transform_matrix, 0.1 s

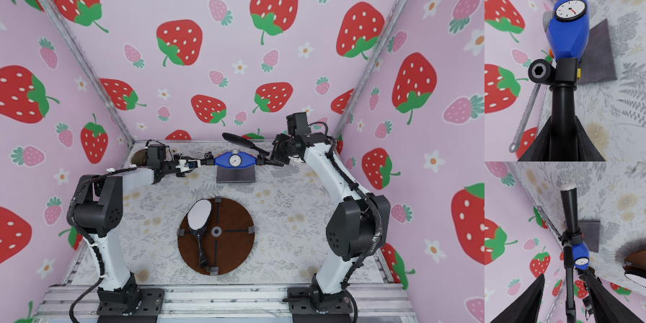R 471 -182 226, 55 35 -76, -83 30 -47, 59. L 515 156 102, 55 -70 -46, -72 -12 -68, 29. Camera -51 -57 802, 63 0 -77, -1 -100 0
right matrix: -0.065 -0.831 0.552 0.471 -0.887 0.302 0.350 -0.182 -0.457 -0.467 -0.757 0.226; gripper: 0.059
left matrix: -0.419 -0.725 0.547 0.515 -0.708 -0.117 -0.697 0.156 0.569 -0.679 -0.464 0.102; gripper: 0.029

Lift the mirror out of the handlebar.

right matrix: -0.064 -0.837 0.544 0.470 -0.886 0.298 0.354 -0.180 -0.458 -0.459 -0.761 0.225; gripper: 0.060
left matrix: -0.411 -0.717 0.563 0.516 -0.718 -0.126 -0.684 0.157 0.561 -0.686 -0.463 0.104; gripper: 0.000
